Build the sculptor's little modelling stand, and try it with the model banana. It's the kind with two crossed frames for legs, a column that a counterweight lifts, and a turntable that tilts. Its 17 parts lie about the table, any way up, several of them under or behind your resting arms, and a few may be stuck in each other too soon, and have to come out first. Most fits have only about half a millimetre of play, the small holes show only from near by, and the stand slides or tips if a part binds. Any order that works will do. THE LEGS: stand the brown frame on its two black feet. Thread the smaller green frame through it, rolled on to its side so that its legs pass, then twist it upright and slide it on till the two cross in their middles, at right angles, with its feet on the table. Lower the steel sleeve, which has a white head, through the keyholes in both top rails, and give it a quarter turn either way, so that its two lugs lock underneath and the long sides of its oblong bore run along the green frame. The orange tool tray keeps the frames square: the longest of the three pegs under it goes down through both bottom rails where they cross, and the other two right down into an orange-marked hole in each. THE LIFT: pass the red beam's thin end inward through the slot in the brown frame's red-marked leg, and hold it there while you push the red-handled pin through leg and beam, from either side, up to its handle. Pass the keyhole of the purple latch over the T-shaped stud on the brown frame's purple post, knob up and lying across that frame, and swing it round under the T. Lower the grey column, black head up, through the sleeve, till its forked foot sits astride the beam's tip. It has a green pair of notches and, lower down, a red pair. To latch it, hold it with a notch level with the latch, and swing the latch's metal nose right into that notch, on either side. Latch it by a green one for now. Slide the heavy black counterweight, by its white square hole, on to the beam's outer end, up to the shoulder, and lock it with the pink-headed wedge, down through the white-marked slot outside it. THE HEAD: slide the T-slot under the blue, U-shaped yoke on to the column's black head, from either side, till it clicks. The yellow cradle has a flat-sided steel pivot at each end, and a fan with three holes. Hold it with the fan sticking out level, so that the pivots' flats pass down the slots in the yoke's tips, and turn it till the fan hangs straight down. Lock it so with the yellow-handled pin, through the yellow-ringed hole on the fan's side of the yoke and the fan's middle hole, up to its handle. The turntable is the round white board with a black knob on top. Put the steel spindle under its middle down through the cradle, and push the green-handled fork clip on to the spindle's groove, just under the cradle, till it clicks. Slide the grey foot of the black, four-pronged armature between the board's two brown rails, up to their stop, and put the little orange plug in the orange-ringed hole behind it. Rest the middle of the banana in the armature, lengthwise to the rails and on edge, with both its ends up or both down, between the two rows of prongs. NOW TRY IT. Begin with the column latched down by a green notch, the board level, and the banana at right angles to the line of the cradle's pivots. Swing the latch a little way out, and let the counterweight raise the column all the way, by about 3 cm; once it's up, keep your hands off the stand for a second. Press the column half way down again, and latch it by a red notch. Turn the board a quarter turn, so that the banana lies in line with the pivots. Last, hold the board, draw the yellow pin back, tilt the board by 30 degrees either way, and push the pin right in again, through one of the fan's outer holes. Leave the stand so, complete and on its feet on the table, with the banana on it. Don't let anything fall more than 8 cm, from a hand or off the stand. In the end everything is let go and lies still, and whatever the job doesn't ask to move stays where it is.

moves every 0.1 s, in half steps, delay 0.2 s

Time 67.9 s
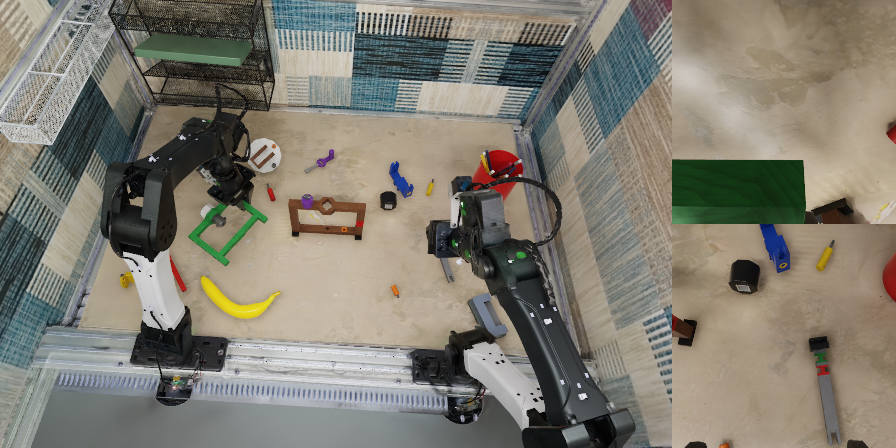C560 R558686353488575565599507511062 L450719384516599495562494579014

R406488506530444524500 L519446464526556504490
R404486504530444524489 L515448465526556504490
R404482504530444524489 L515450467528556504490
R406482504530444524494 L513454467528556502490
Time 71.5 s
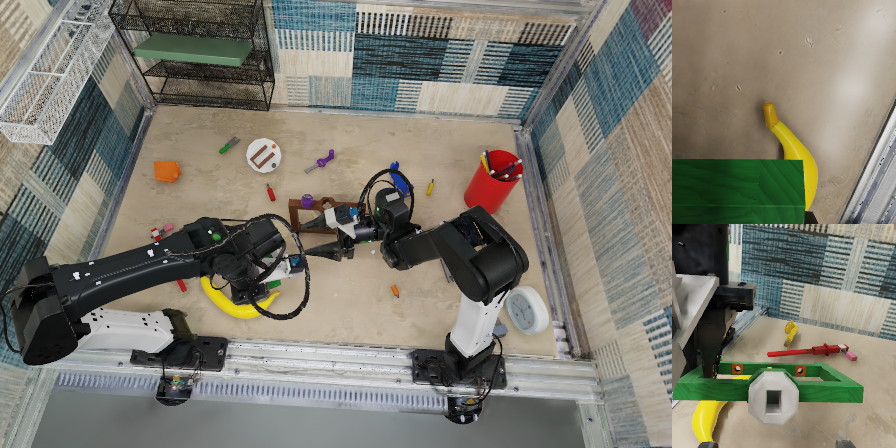C560 R488695350402503482482490598051 L465711328518598507523502403014

L528472530522506480490
L528472530520504480490
L528472530520504478490
L528476526519502480490
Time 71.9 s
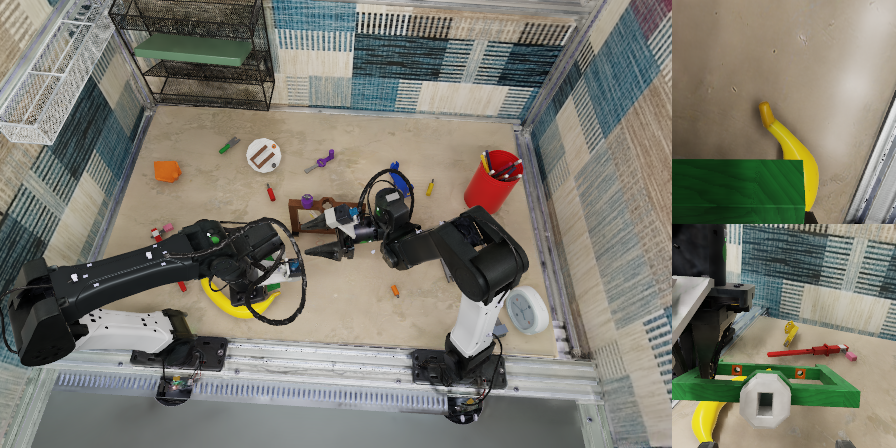C560 R488695350402503482482490598051 L464711328518598507519504402014

L524482520513502485490
L517492515507500491490
L511498509504500496490
L506500504
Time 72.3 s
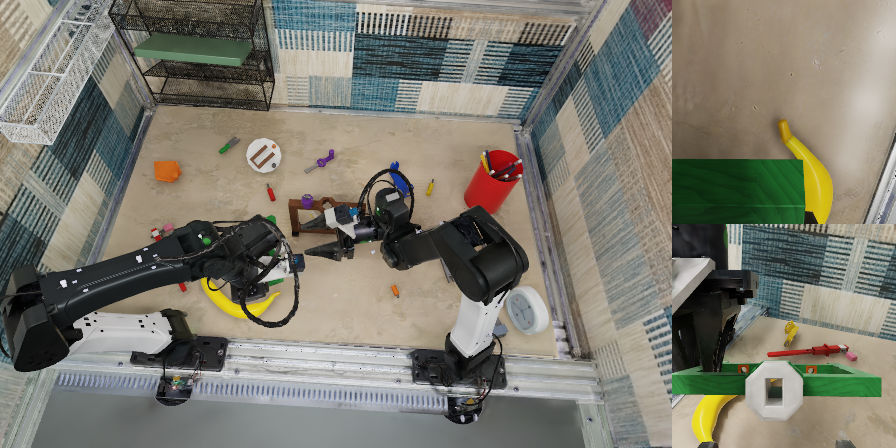C560 R488695350402503482482490598051 L467708330526596514518509402014

hold
hold
hold
hold
